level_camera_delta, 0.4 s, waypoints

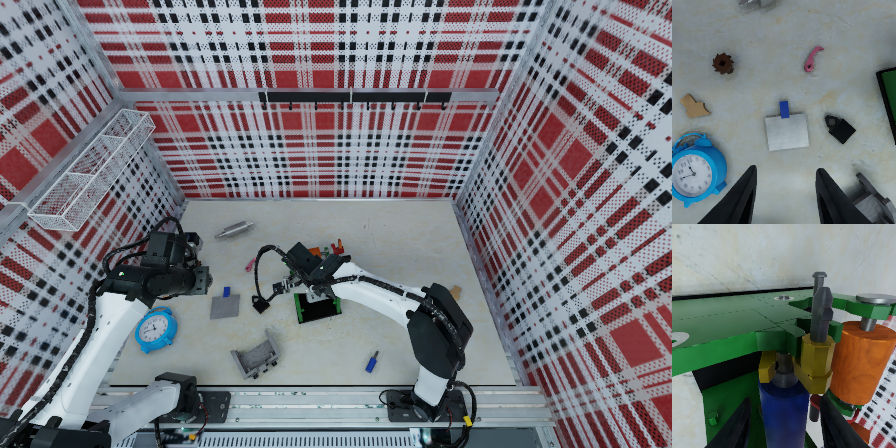R -61 751 419, -13 86 49, -21 -51 83, 50. L -353 676 380, 0 86 51, 100 0 0, 43. Camera 879, 0 76 65, 100 0 0

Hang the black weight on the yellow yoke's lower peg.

R518449472500507502501 L540543516462464482499
